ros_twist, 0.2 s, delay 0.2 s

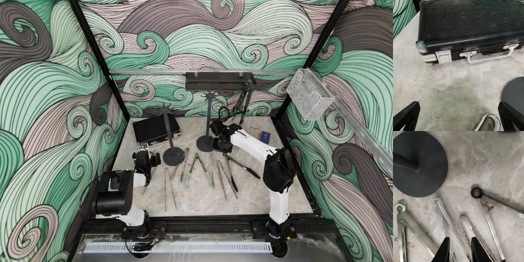R 381 -81 118, 29 -1 -96, -26 -96 -7, 25. L 377 343 64, 85 16 -51, 18 -98 -1, 94. Camera -130 60 887, 65 0 -76, 0 -100 0

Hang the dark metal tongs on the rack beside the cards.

right_twist: {linear: {x: -0.020, y: 0.118, z: -0.023}, angular: {x: 0.05, y: -0.05, z: 0.09}}
right_gripper: {position: 0.024}
left_twist: {linear: {x: 0.000, y: 0.000, z: 0.000}, angular: {x: 0.00, y: 0.00, z: 0.00}}
left_gripper: {position: 0.094}
